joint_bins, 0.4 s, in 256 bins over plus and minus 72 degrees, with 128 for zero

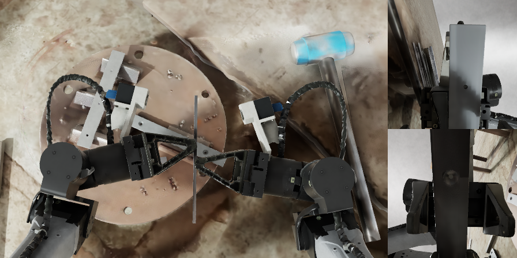R joints 12 79 25 60 -68 82, 258 -13 228, 16 99 4, 24 0 -97, 21. L joints -13 83 29 59 64 -83, 285 8 229, 21 -98 4, -20 -1 98, 66. Camera 87 0 1049, 27 0 -96, 0 -100 0

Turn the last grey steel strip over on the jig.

128 127 129 125 129 126 0 127 128 129 126 128 129 180
